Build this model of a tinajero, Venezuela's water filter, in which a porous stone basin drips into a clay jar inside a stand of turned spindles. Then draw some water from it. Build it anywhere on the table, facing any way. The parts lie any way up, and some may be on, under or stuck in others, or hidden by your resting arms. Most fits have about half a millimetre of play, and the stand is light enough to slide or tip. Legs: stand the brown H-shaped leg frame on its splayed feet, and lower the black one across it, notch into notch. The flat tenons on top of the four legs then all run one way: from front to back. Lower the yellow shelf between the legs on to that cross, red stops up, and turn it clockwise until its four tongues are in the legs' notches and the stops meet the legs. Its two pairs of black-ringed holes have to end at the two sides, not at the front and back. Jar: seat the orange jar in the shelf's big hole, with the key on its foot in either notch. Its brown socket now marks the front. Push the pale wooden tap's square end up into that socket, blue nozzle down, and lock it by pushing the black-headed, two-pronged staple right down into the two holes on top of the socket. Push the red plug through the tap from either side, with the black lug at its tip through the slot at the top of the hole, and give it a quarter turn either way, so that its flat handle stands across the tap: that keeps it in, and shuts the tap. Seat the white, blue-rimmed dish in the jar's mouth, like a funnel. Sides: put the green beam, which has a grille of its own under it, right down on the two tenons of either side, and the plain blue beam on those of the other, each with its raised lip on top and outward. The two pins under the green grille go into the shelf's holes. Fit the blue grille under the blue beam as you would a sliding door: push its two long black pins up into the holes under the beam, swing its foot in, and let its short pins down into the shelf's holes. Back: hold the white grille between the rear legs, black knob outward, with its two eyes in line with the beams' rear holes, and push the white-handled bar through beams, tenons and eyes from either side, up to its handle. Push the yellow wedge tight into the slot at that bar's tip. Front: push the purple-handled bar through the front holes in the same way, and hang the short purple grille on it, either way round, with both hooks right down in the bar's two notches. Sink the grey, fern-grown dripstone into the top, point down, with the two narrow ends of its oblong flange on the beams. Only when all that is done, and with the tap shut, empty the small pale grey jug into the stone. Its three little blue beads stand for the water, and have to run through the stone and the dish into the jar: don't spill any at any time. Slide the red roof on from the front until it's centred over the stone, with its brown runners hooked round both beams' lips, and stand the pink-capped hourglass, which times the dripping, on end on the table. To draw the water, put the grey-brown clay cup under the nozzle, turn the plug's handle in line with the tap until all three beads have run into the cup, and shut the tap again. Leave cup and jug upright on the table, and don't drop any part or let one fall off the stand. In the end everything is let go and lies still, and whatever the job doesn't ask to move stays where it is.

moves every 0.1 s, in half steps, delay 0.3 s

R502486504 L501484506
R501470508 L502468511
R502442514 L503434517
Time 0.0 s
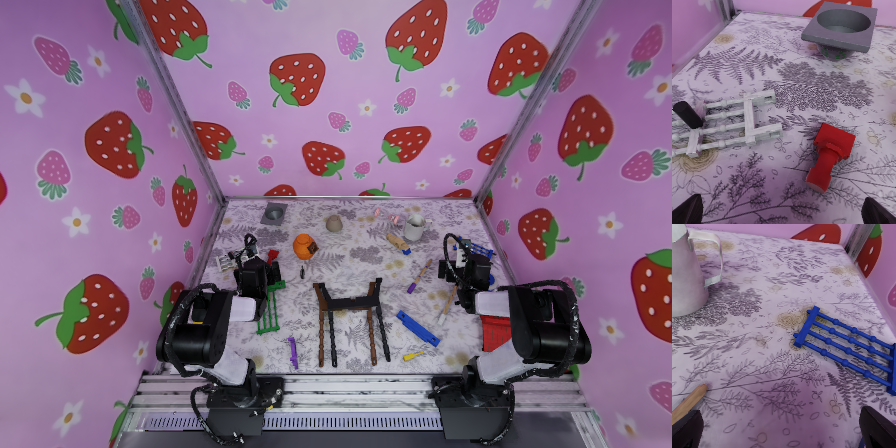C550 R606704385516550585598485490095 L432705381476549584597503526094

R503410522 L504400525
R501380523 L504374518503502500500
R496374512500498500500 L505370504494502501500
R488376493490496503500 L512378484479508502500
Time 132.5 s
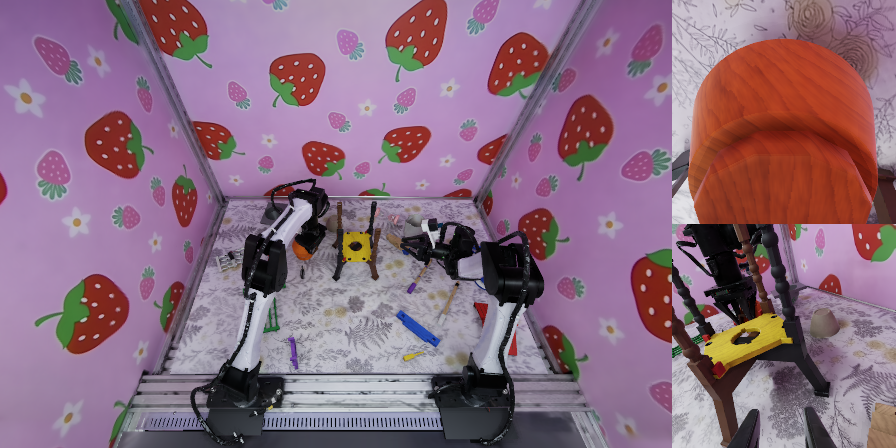C550 R557691394406507534535525590027 L480705396500600499555500583032

L500502503
L500504503
L500502503
L499502504
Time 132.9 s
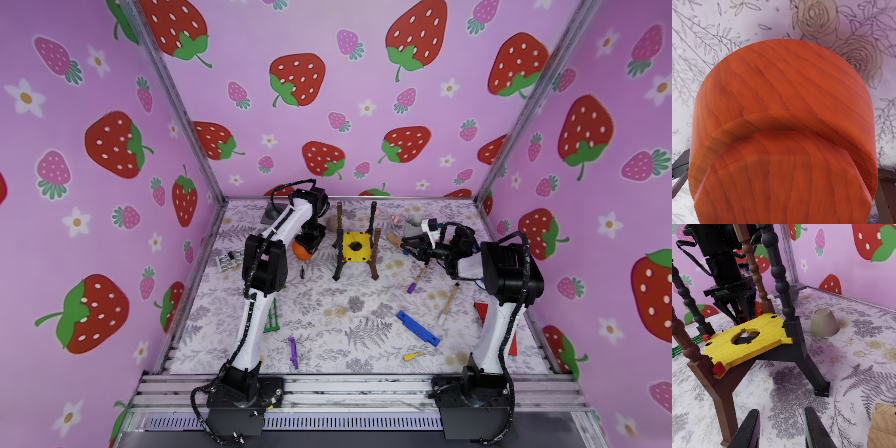C550 R557691394406507534535525590027 L479705396500600499555501584032

L499502504
L500502503
hold
hold
hold
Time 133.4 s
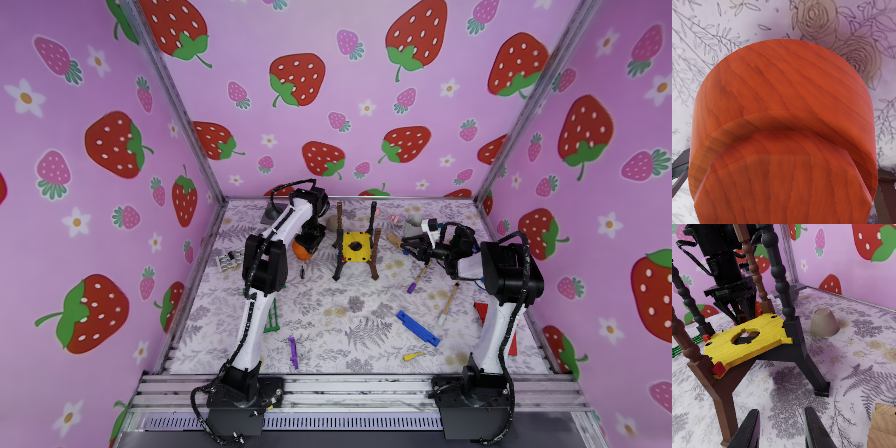C550 R557691394406507534535525590027 L480705396500600499554501584032

hold
L500486500
L500468500
L501446498
L500428493
L494436491502508504490
L491454488503516510490
L487466491505528516490
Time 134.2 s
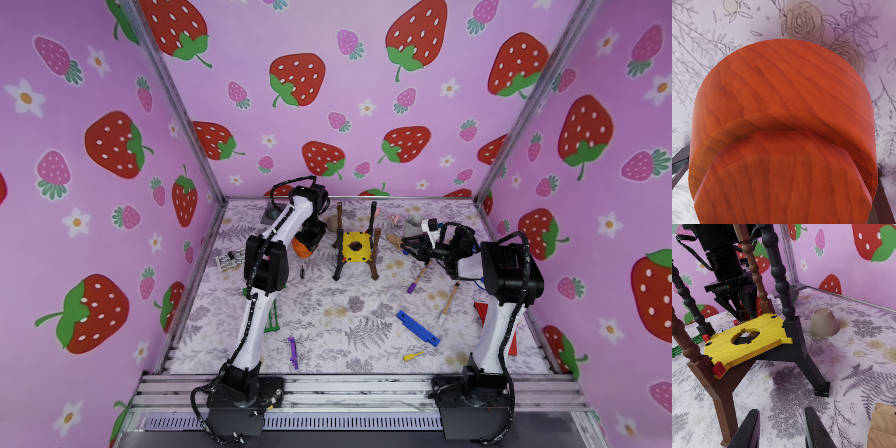C550 R557691394406507534535525590027 L480699399501600502554498584032

L489460502511538518490
L492448511519544519490
L494440518523548519490
L495430521526550522490
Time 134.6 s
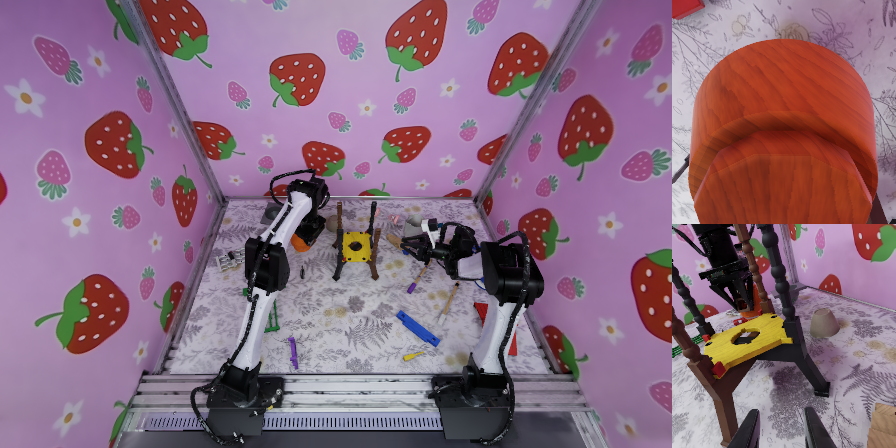C550 R557691394406507534535525590027 L478695399495600504561500579032

L495418524529552521490
L497406525532552521490
L497396525533552519490
L496392522532552521490
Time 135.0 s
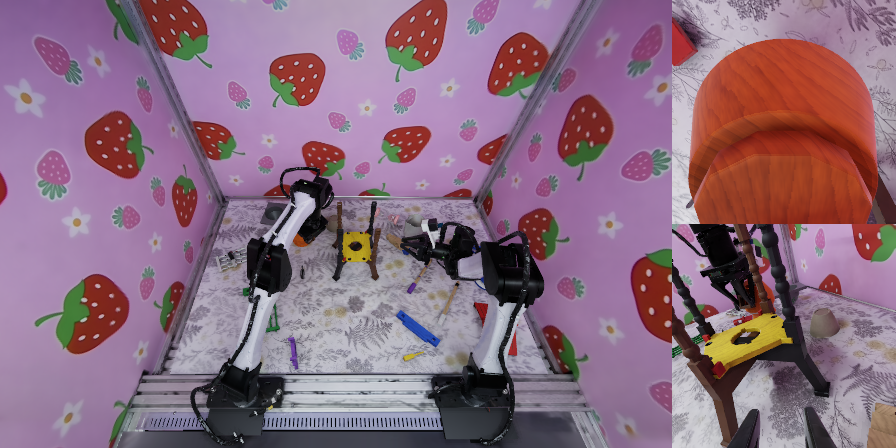C550 R557691394406507534535525590027 L477694401486598511577503564032

L499396522532552521490
R516488502497502500540 L501398518531552523490
R531476505493502500540 L504398518529552524490
R533458512484502501540 L507394518531552525490
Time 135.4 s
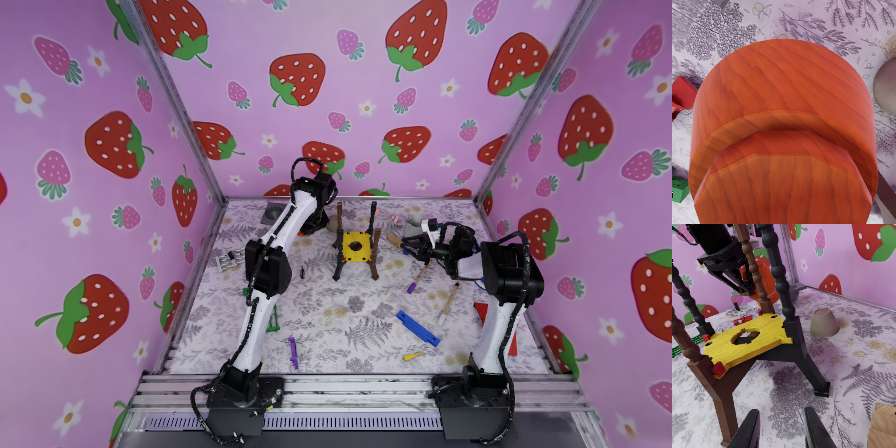C550 R557691394406507534535525590027 L477685404481595524589507545032

R536434519480502503528 L507390518531552525490
R525412523471502506519 L509388514531552525490
R513410519461502509505 L509384514531550525490
R502412514453502510500 L511384513531550525490
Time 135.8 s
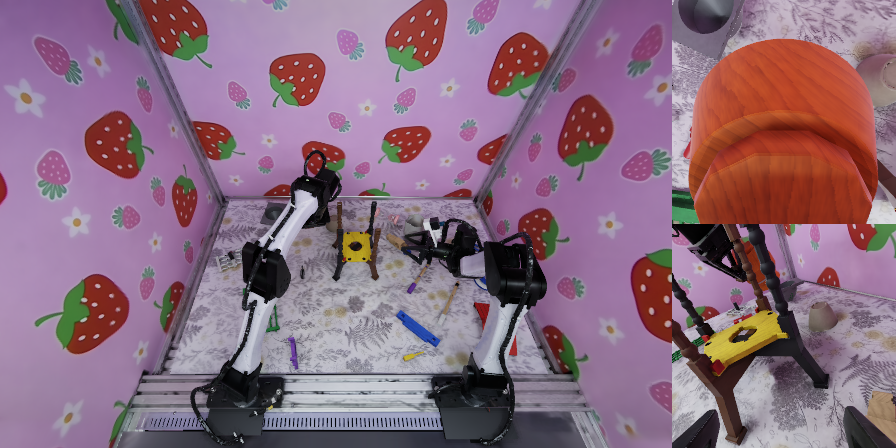C550 R560689396407510535536533587089 L478678406477591535596516522032

R496416509444504511500 L512382511531550525490
R488416506441504513500 L514382508531550525490
R489414504439506512500 L515380506531550525490
R483412500439506512500 L518380503531548525490
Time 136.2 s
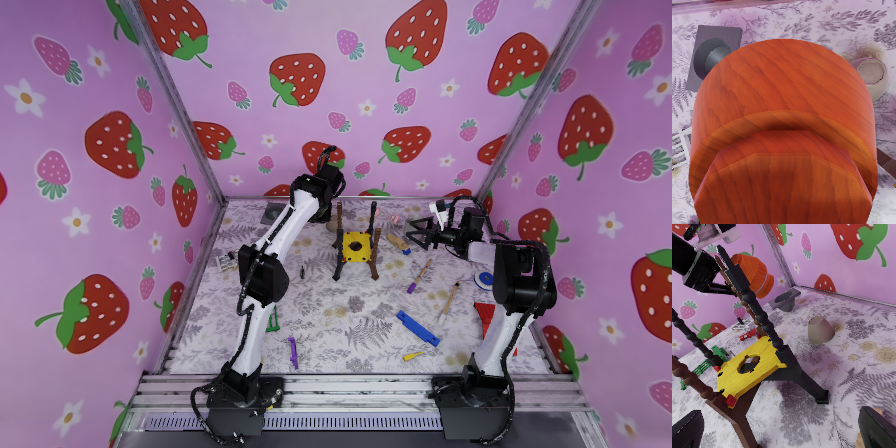C550 R562676401407512534535549580094 L479670407476585547596528500032

R479410495440506511500 L519380501532548524490
R477408488440508511500 L521380498532548524490
R476408485440508511500 L522380497531548523490
R475406479441508509500 L525376496532548524490
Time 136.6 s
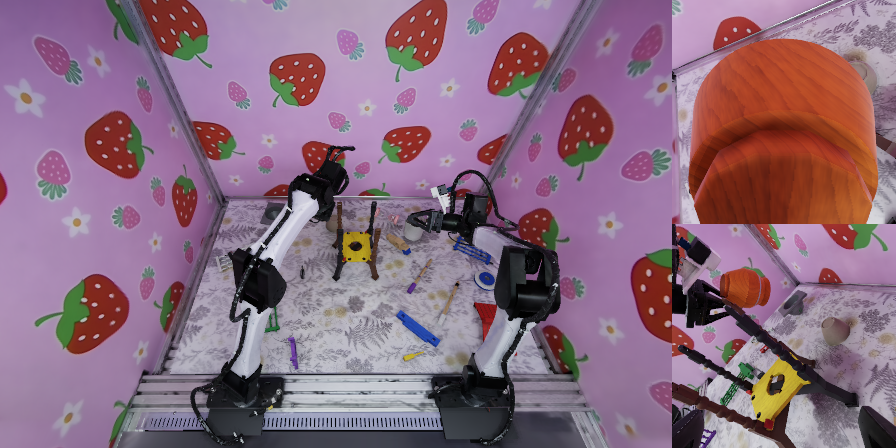C550 R560664403407516532533571562094 L481661406477579557588542478032

R475406477441508509500 L526376495532548524490
R473408470441508509500 L527378490531548523490
R472408464441510509500 L528380489532548521490
R471410459441510509500 L528380486532548521490
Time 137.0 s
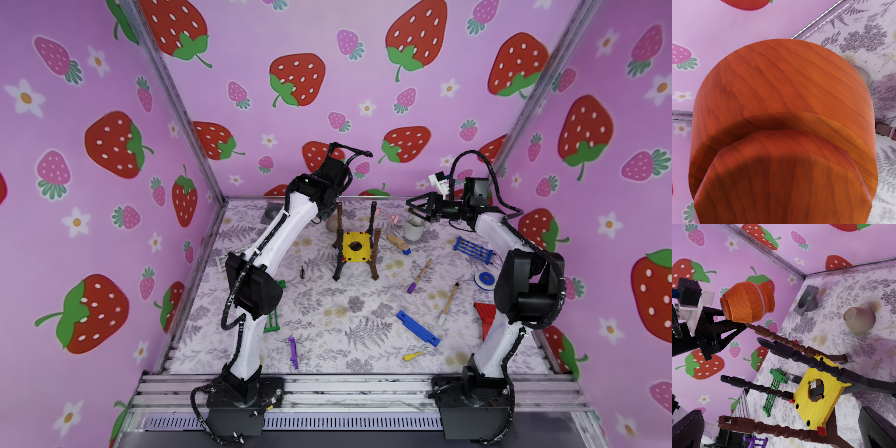C550 R556652403407520530531586540094 L484653405480573565574555461032

R472408454444510508500 L529382484533548519490
R471410451444510508500 L533380482534548518490
R471412449444510508500 L536380482534548518490
R469414445442508507500 L538382478534550518490
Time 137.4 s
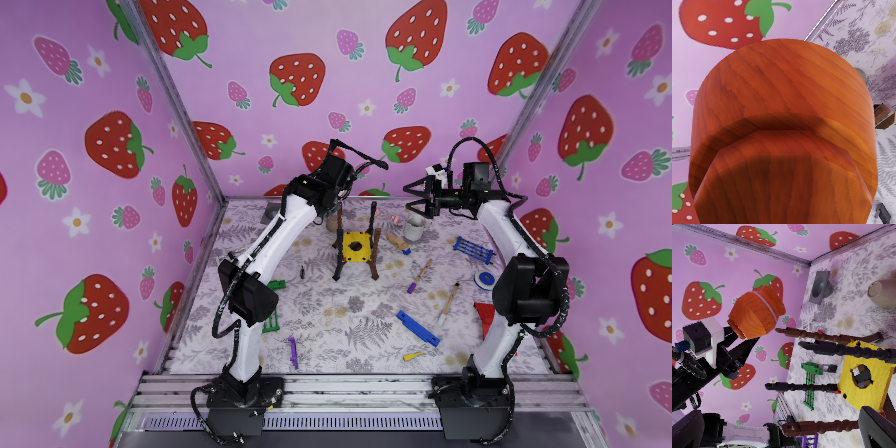C550 R551640400407523527528595513094 L488645403486568572554566448032

R465416442442508507500 L539382477535550516490
R465422442442510507500 L542386474535550513490
R464438444440510508500 L544386470536552512490
R464454451444510506500 L548386468536552512490
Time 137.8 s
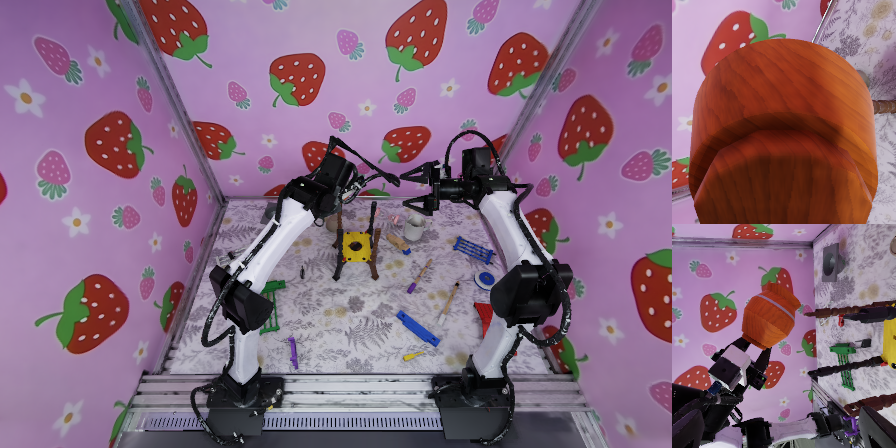C550 R546627394406526524524596488094 L492638400493563578530576442032

R462456457449508505500 L550388465537554510490
R463468470462508504500 L552392466537552507490
R464480481472506504500 L549398467535550503490
R473496493479506502500 L542402474533540499490
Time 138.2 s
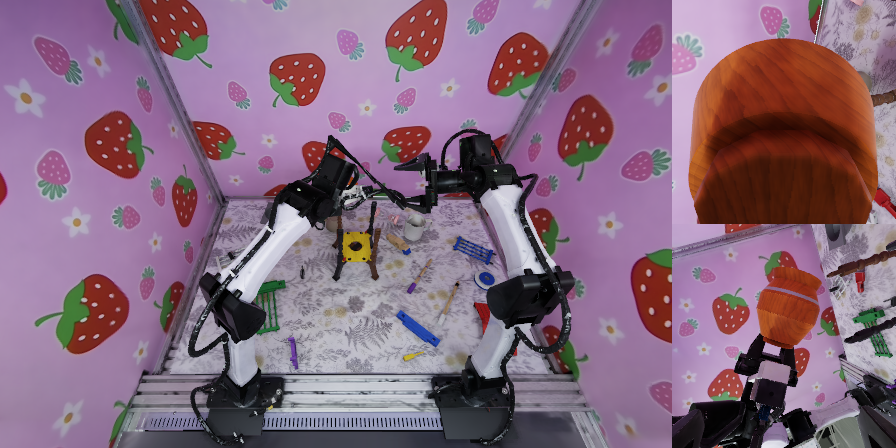C550 R539618387406528519520591463094 L497631396503558581505581442032

R486496499490506500500 L538408476532536494490
R496496502 L535414476530532493490
R500494503 L532416477528530489490
R502494501 L530414480528524486490
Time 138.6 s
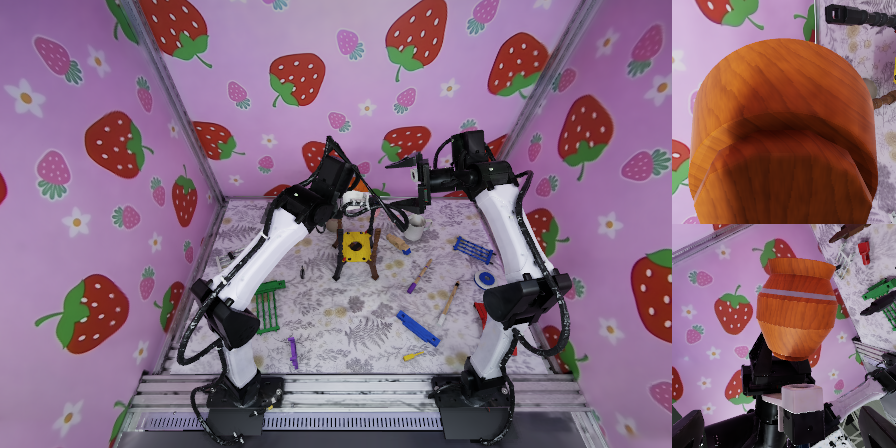C550 R534616384406529517518585451094 L502628393513555583486584447032

R502494501 L529416481527522483490
R500492500 L529422481526520482490
R500494500 L529426481526520482490
R501494498 L526424482524518481490
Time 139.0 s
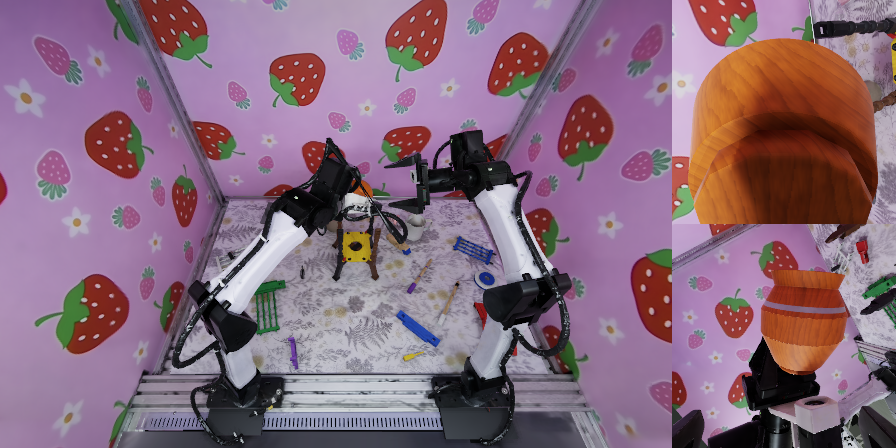C550 R534616385406530518517585450094 L505628392517554583477584451032

R500494497 L522420484524514478490
R501494496 L516416485525512476490
R501494496 L514416488523510475490
R499494494 L512418487522510477490
